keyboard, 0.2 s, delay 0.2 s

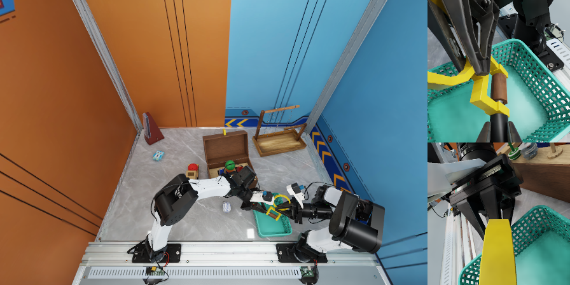R 273 765 276, -94 30 18, 32 54 77, 10. L 213 788 280, 73 55 -40, -45 -5 -89, 15. Camera 879, -1 76 65, 100 1 0

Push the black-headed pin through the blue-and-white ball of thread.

R> r1 x10 L> a5 r2 w2 e1 x15
